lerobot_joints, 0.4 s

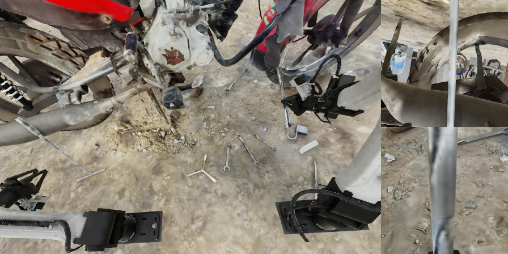R joints -26 126 54 20 -47 -39, 438 -354 178, 70 48 -53, 54 -84 -5, 13. L joints 83 140 98 -69 66 -78, 198 654 236, 89 -25 -39, 20 97 -17, 54. Camera -12 10 761, 53 9 -84, -5 -99 -13
{"right_j1.pos": -25.6, "right_j2.pos": 125.6, "right_j3.pos": 54.4, "right_j4.pos": 19.5, "right_j5.pos": -47.1, "right_j6.pos": -39.4, "right_grip.pos": 13, "left_j1.pos": 83.4, "left_j2.pos": 140.2, "left_j3.pos": 98.2, "left_j4.pos": -68.7, "left_j5.pos": 65.6, "left_j6.pos": -77.6, "left_grip.pos": 57}

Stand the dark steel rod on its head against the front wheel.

{"right_j1.pos": -29.1, "right_j2.pos": 140.9, "right_j3.pos": 67.5, "right_j4.pos": 56.1, "right_j5.pos": -64.8, "right_j6.pos": -19.5, "right_grip.pos": 0, "left_j1.pos": 83.4, "left_j2.pos": 140.2, "left_j3.pos": 98.2, "left_j4.pos": -68.7, "left_j5.pos": 65.6, "left_j6.pos": -77.6, "left_grip.pos": 58}
